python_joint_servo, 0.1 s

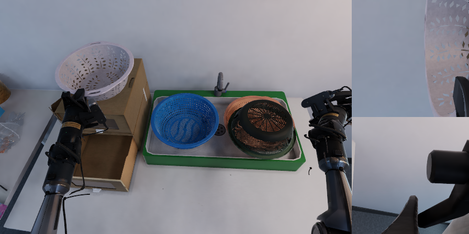R joints -12 93 -86 -51 30 5, 481 -453 332, 75 -56 -34, -10 -61 79, 68. L joints 7 74 -68 10 -4 80, 435 374 417, 98 18 2, 2 1 -100, 4. Camera -6 -2 889, 60 11 -79, 9 -99 -6
right.servo_j([-0.209, 1.616, -1.502, -0.893, 0.518, 0.079])
right.gripper.move(0.068)
left.servo_j([0.129, 1.288, -1.194, 0.173, -0.074, 1.398])
left.gripper.move(0.004)

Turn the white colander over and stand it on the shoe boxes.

right.gripper.move(0.067)
left.servo_j([0.156, 1.300, -1.139, 0.115, -0.123, 1.465])
left.gripper.move(0.000)
